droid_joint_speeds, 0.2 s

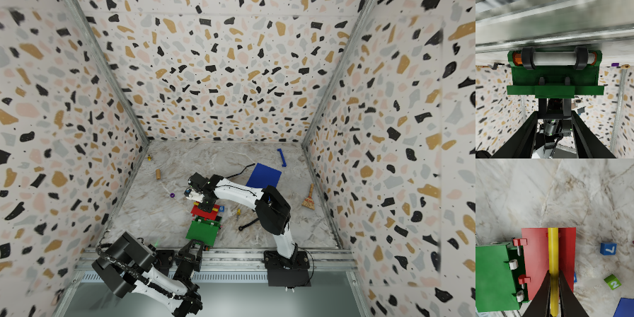R joints 59 114 91 -54 -4 -14, 215 75 84, 7 24 -97, 96 -29 -1, 12. L joints -123 103 44 -75 -64 41, 46 94 88, 93 -23 -30, 23 97 -1, 47. Camera -133 -52 872, 64 -3 -76, 0 -100 4

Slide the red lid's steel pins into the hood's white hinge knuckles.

[0.04, -0.01, -0.02, 0.03, 0.00, -0.07, 1.00, 0.00, 0.00, 0.00, 0.00, 0.00, 0.00, 0.97]
